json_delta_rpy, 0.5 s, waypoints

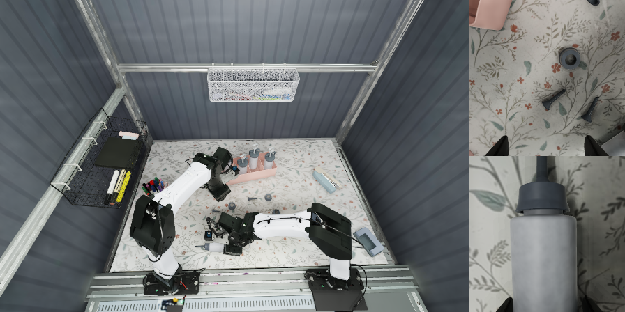R 128 100 26, 1 35 -94, 100 -5 -1, 57. L 307 133 142, 13 -8 -99, -77 -63 -5, 61. Camera -127 74 900, 64 -1 -77, -2 -100 0

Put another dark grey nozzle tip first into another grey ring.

{"right": {"position": {"x": -0.2, "y": -10.0, "z": 50.0}, "rotation": {"roll": -0.4, "pitch": -0.2, "yaw": -0.2}, "grip": 0.62}, "left": {"position": {"x": -10.1, "y": -3.8, "z": -28.0}, "rotation": {"roll": 8.5, "pitch": 9.1, "yaw": -9.1}, "grip": 0.60}}
